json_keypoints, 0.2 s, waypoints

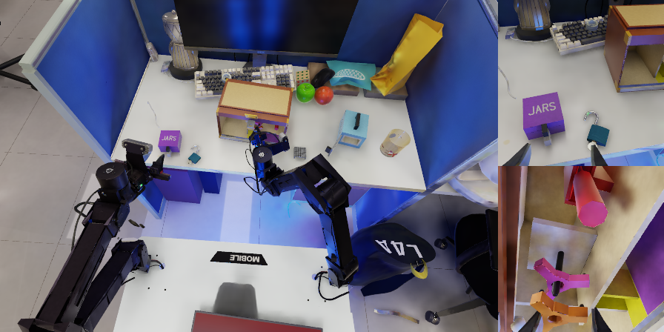R 468 -39 96, 98 12 -15, -11 -27 -96, 29. L 288 275 199, 92 -20 -34, -21 -98 1, 41. Camera -118 -21 908, 48 1 -88, 6 -100 2
{"right": {"points": [350.4, -52.8, 113.3, 471.0, -32.1, 119.4, 465.6, -45.2, 72.4]}, "left": {"points": [177.3, 298.4, 240.0, 281.4, 244.7, 199.8, 294.0, 304.3, 199.1]}}

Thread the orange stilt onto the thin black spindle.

{"right": {"points": [357.1, -53.3, 113.5, 477.2, -34.7, 115.3, 473.1, -45.1, 78.0]}, "left": {"points": [177.2, 298.4, 239.8, 281.2, 244.5, 199.6, 293.9, 304.7, 198.8]}}
